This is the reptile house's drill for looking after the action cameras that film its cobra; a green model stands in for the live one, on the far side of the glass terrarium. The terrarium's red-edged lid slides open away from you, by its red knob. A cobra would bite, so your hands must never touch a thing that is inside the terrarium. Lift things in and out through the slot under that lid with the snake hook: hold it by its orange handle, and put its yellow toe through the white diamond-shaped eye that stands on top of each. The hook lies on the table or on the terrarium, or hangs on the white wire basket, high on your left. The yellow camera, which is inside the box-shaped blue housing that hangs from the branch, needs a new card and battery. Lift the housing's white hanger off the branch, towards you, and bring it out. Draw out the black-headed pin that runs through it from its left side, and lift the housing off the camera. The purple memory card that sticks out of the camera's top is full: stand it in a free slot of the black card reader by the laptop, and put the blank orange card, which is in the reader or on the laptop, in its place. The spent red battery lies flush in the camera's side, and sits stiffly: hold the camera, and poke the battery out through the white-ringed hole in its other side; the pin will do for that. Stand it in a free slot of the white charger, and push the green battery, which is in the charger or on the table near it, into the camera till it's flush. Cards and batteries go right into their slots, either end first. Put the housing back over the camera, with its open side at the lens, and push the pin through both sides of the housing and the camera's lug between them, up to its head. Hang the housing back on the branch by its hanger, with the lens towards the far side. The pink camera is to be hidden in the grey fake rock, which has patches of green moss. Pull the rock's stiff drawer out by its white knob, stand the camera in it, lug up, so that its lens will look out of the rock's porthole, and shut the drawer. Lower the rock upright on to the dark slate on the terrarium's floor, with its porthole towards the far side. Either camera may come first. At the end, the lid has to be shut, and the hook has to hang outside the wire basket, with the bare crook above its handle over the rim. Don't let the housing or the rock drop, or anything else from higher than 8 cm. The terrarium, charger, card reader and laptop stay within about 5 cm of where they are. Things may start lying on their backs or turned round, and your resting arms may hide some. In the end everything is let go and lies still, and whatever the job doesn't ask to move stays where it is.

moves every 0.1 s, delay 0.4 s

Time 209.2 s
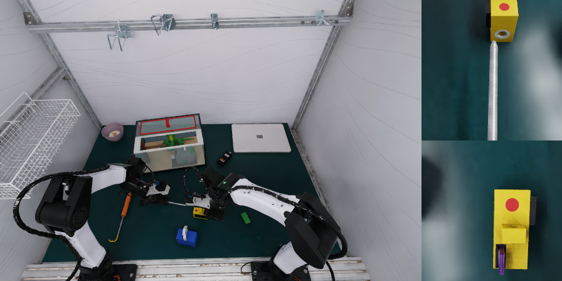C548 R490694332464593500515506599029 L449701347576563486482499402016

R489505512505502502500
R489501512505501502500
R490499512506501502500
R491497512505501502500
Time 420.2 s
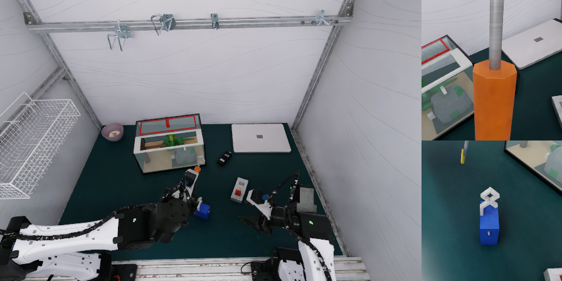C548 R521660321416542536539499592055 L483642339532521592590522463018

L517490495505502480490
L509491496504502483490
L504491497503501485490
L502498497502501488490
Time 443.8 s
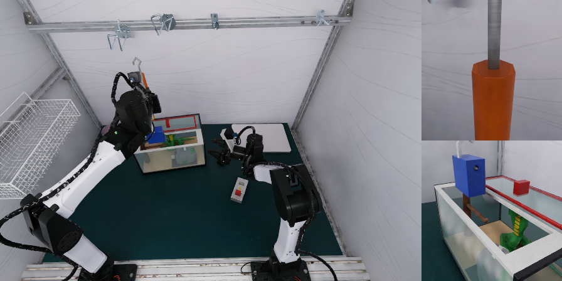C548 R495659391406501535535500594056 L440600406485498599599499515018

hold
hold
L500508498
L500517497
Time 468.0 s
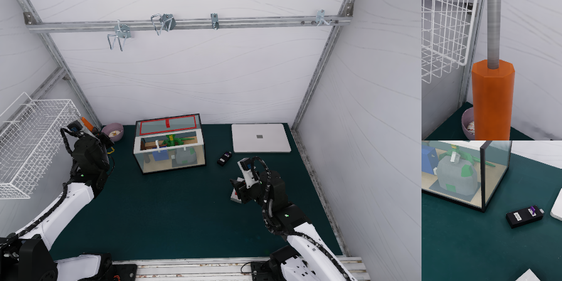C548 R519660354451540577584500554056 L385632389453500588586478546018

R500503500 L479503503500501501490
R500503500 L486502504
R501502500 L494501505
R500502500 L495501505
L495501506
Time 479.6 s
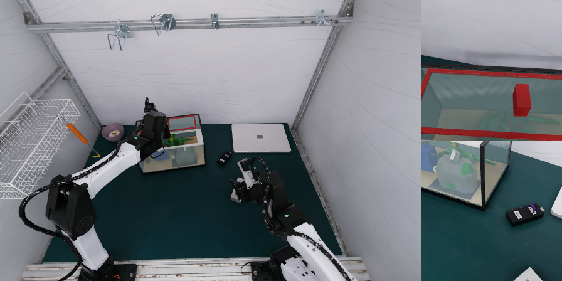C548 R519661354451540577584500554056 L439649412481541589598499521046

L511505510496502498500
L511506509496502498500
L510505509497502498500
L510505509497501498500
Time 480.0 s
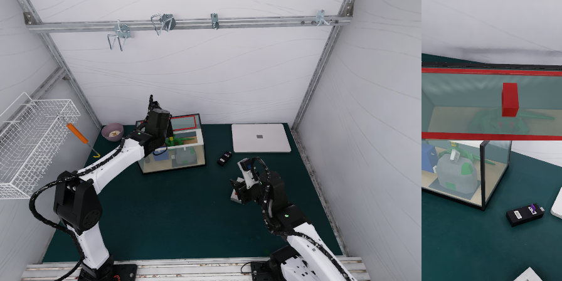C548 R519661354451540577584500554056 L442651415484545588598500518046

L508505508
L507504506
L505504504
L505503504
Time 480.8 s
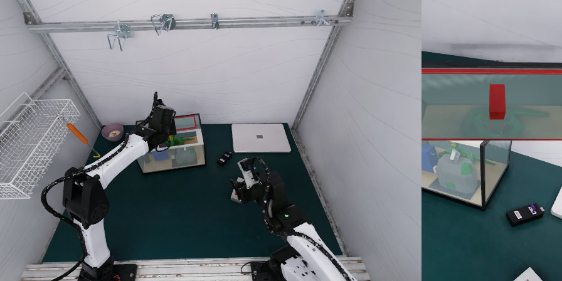C548 R519661354451540577584500554056 L445652417485549586599501517046

L505502505
L504501505
L504502505
L504502505
L504502505
L503508513
L502515521
L500521527
L499520529
L497510524503500498500
L497502523504500498500
L499498522505501498500
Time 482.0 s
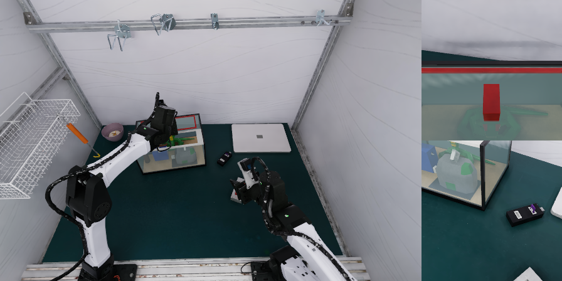C548 R519661354451540577584500554056 L447655419486550585599501516046

L499499522504501498500
L498501518503500499500
L498502516
L498501515
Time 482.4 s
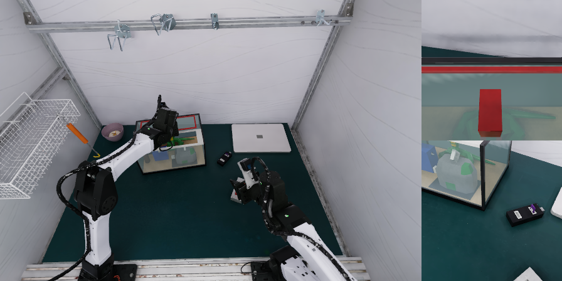C548 R519661354451540577584500554056 L446662424486552584599501516046

L498500515503500499500
L497501516503500499500
L497502516
L497501515
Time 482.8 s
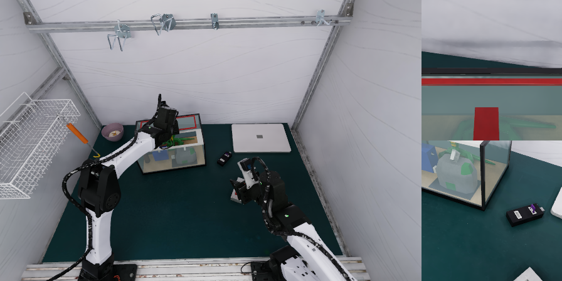C548 R519661354451540577584500554056 L446663428486551585599500516046

L498499513
L498497510
L499496509
L498497508
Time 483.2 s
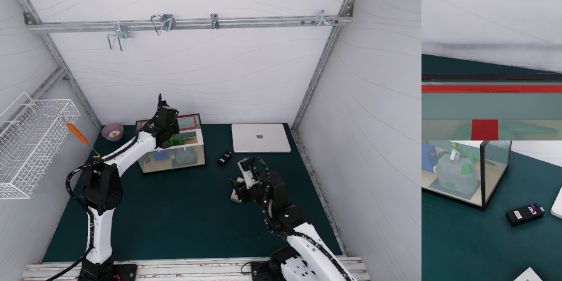C548 R519661354451540577584500554056 L445664430486551585599500516046

L498497508
L498497508
L498497508
L498497508
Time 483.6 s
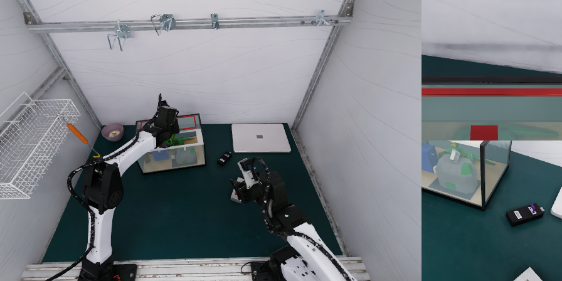C548 R519661354451540577584500554056 L445665431486551585599500516046

L499498507
L499499505
L501500503
hold
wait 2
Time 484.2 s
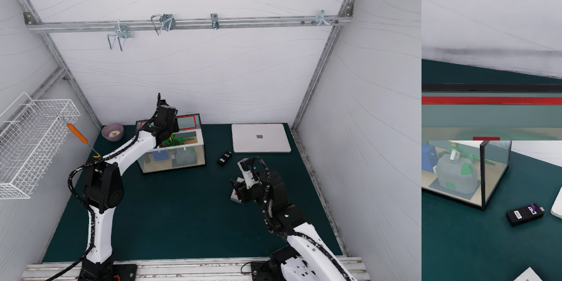C548 R519661354451540577584500554056 L445664433486549586599499516046

L500501500500500500494
L500501500500500500494
L500501500500500500488
L500501500500500500488
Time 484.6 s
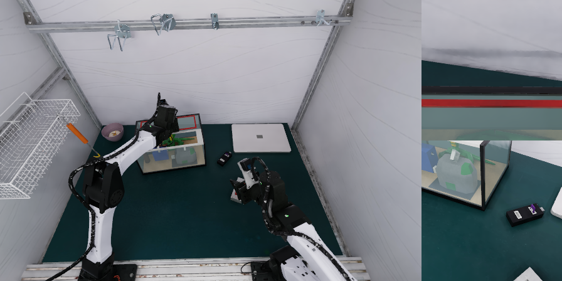C548 R519661354451540577584500554056 L445664433486549586599499516046

L500501500500500500488
L500501500499500500488
L500501499499500500488
L501501499499501500488
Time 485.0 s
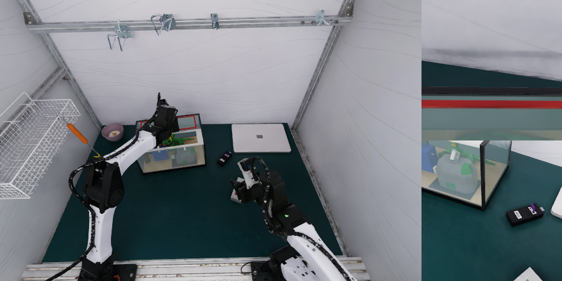C548 R519661354451540577584500554056 L445664433486549586599499516034

L503502499499501500490
L504502499499501500491
L504502498499501500494
L504502498499501500494
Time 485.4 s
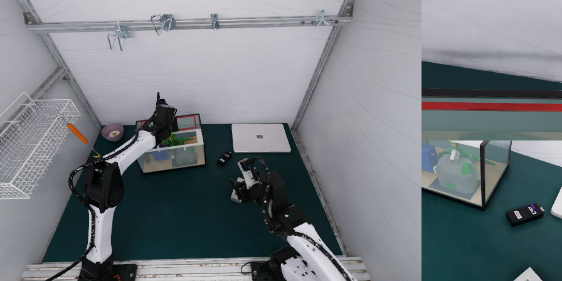C548 R519661354451540577584500554056 L444664434486549586599499517018

L505502488499501500504
L507502478
L506502468
L506503459
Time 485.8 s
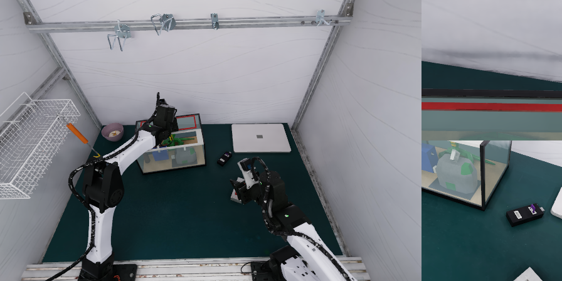C548 R519661354451540577584500554056 L444664434486549586599499517017

L507503456
L506503456
L505502467
L504502469
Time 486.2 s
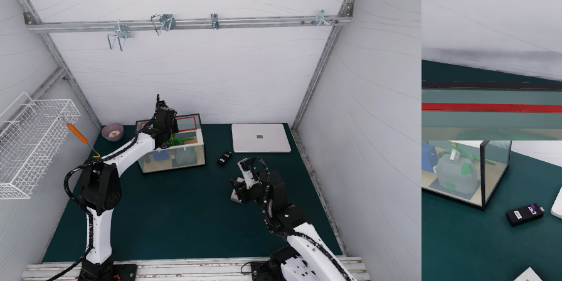C548 R519661354451540577584500554056 L444664430486547587599498517017

L504502471
L504502468
L503502473
L503502476
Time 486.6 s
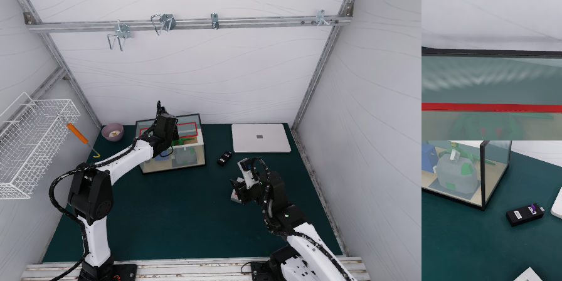C548 R519661354451540577584500554056 L446664421486547587599498517017

L503502477
L503502476
L503502476
L503502477
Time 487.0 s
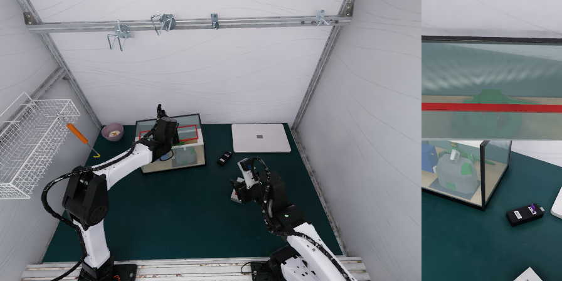C548 R519661354451540577584500554056 L447664416486547587599498517017

L503502477
L502501479
L502501481
L501501484
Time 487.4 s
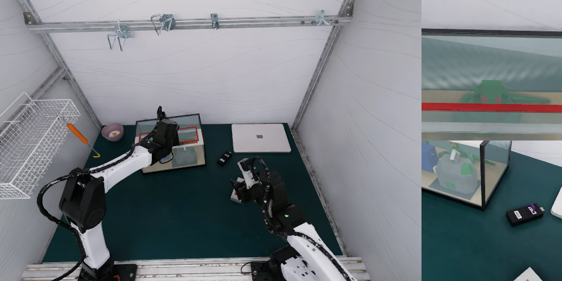C548 R519661354451540577584500554056 L447664413486548587599498517017

L501501485
L501501485
L501501485
L501501485
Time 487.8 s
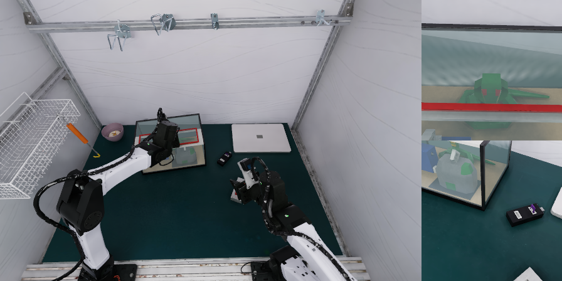C548 R519661354451540577584500554056 L447664411486548587599498517017

L501501488
L500501493
L500501493
L500501493
L500501493
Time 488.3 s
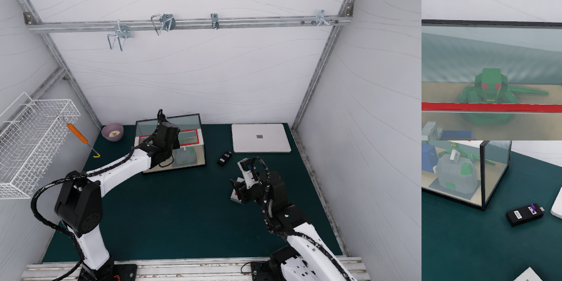C548 R519661354451540577584500554056 L448664409486548587599498517017

L500501493
L500501493
L500501493
L500501493
L500501493
L500501493
L500501492
L500501492
L500501492
L500501492
L500501492
L500501492
L500501492
L500501492
L500502492
L500501492
L500502492
L500501492
L500501492
L500502492
L500501492
L500501496499500500500
L500501500
L500501500500500500520
L500501500500500500520
L500500500500500500513
L497497503
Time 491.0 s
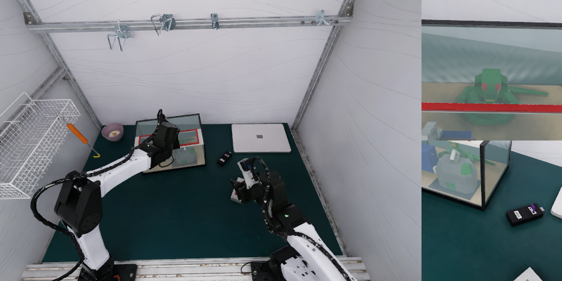C548 R519661354451540577584500554056 L448664409486548587599498517017

L496495505502499498500
L496494505503499498500
L497487496503499498500
L499480488502499498500
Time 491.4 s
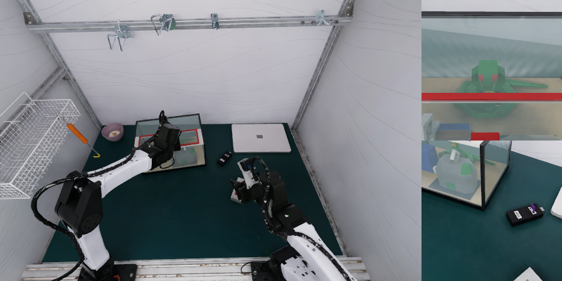C548 R519661354451540577584500554056 L449665407486549586599500516036

L501471477502499498500
L501466471502498498500
L498466468502497499500
L495469467501496501500
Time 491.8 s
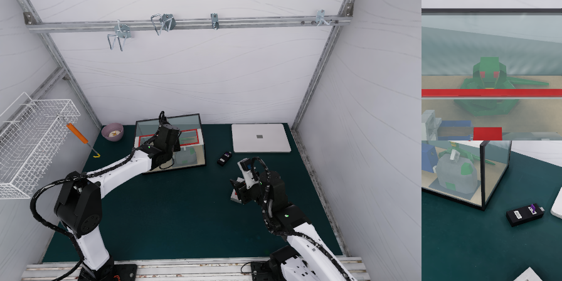C548 R519661354451540577584500554056 L449665406486550586599500516036

L494475471500496501500
L493478474500495502500
L492484487500495501500
L492488497501495501500
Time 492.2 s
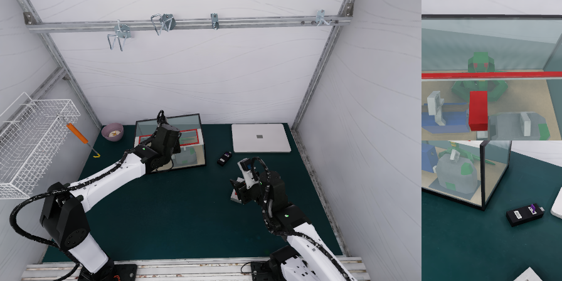C548 R519661354451540577584500554056 L452655395490549586599497513036

L492489505503495500500
L493490507504496499500
L494488508504496499500
L495489508504496499500
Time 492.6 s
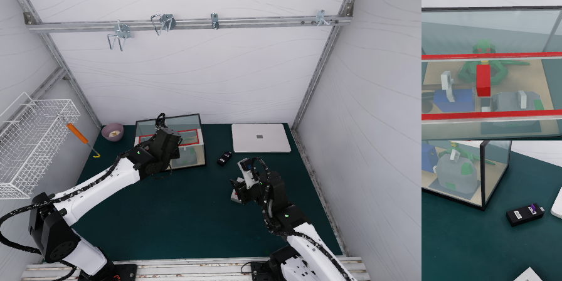C548 R519661354451540577584500554056 L453650386490552585599500512036

L495488508504496499500
L495488509504496499500
L495488509504497498500
L496487509505497498500
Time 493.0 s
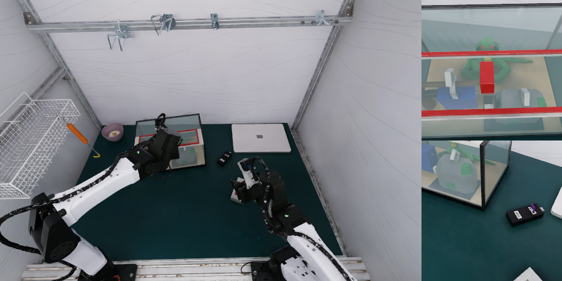C548 R519661354451540577584500554056 L452651385488552585599500513036

L496487509505497498500
L497487509505497498500
L496487509505497498500
L496488509505497498500
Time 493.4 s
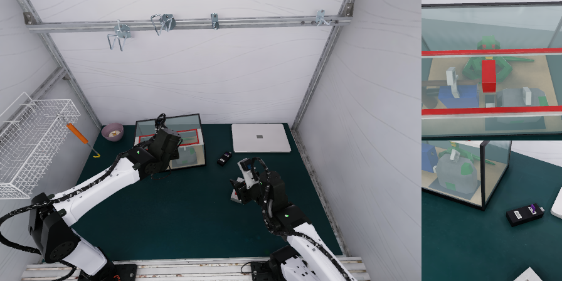C548 R519661354451540577584500554056 L452651385488553584599501514036

L496487509505497498500
L496487509505497498500
L496487509505497498500
L496487509505497498500
L496487509505497498500
L497488508505497498500
L499489507504498498500
L498493506503498499500
L498496505
L498497504
L498498504
L499498504
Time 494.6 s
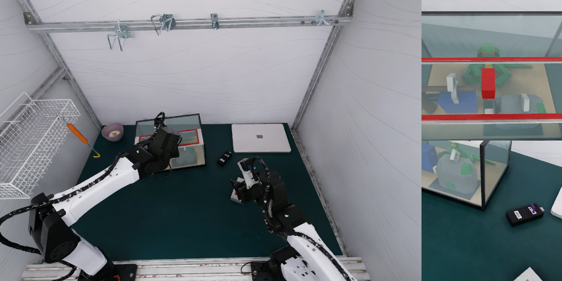C548 R519661354451540577584500554056 L452649386488550586599499515036

L499498504
L499498504
L499499504
L499499504
L499499503
L499500503
L499500503
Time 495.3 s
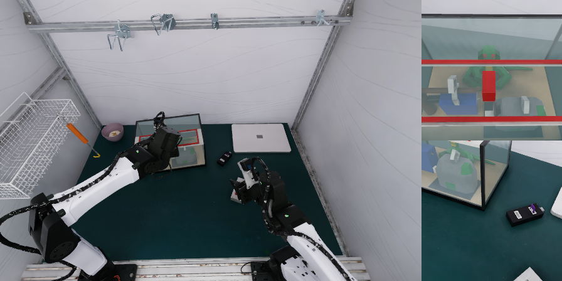C548 R519661354451540577584500554056 L452648386487549586599499515036

L499500503
L499500503
L499501503
L499501503
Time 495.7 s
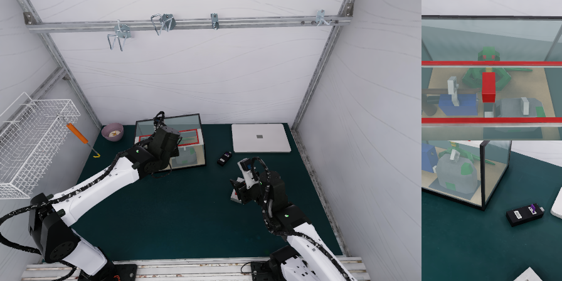C548 R519661354451540577584500554056 L452648386487549586599499515036

L499501503
L499501502
L500501502
L500501502
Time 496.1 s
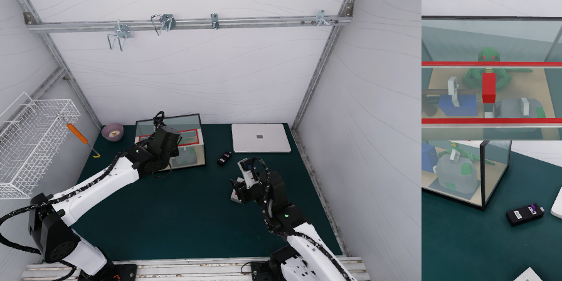C548 R519661354451540577584500554056 L452647386487549586599499515036

L500501502
L500501502
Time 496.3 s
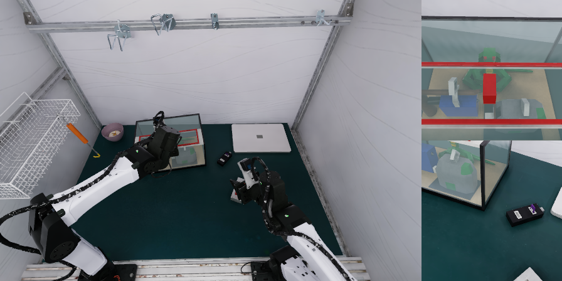C548 R519661354451540577584500554056 L452647386487549586599499516036

done
